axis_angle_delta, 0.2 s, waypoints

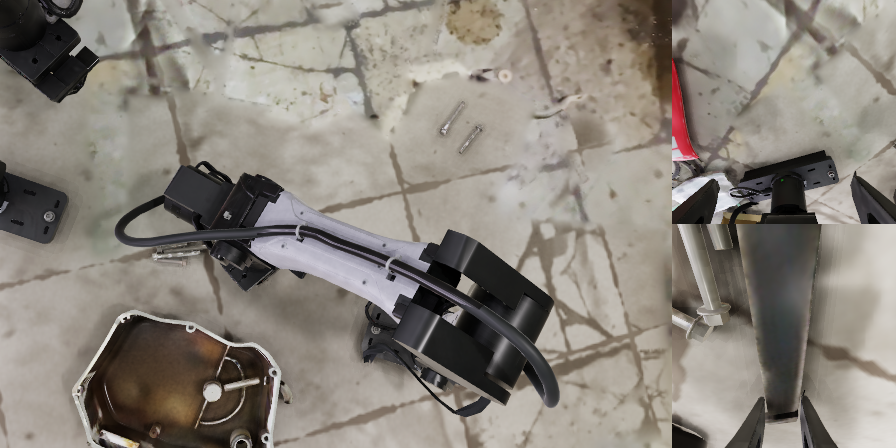R 39 -49 19, -8 -15 -99, 87 -50 1, 22. L 156 259 163, 1 -1 -100, -35 -94 0, 91. Camera -20 -8 874, 16 -14 -98, 32 -93 18

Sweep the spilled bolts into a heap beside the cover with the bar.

right position: 5.4 -5.4 2.7; rotation: 0.08 -0.06 -0.99 29.4; gripper: 0.0
left position: 0.0 -0.1 0.0; rotation: 0.36 0.81 0.46 0.2; gripper: 9.2
